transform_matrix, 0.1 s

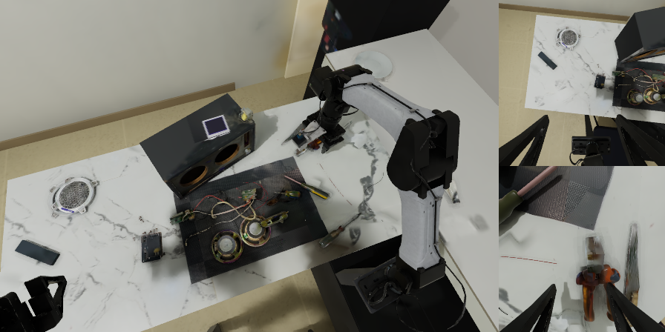R 432 -315 43, -9 11 -99, 99 15 -7, 72. L 278 359 307, 46 1 -89, 0 -100 -1, 95. Camera 171 40 720, 37 -17 -91, -41 -91 0
right matrix: -0.145 0.985 -0.093 0.432 0.982 0.155 0.111 -0.315 0.124 -0.075 -0.989 0.043; gripper: 0.072
left matrix: 0.889 0.003 0.458 0.278 -0.002 -1.000 0.011 0.359 0.458 -0.011 -0.889 0.307; gripper: 0.095

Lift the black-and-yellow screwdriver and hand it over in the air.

right matrix: 0.083 0.996 -0.023 0.413 0.994 -0.081 0.076 -0.306 0.074 -0.029 -0.997 0.074
left matrix: 0.889 0.003 0.458 0.278 -0.002 -1.000 0.011 0.359 0.458 -0.011 -0.889 0.308
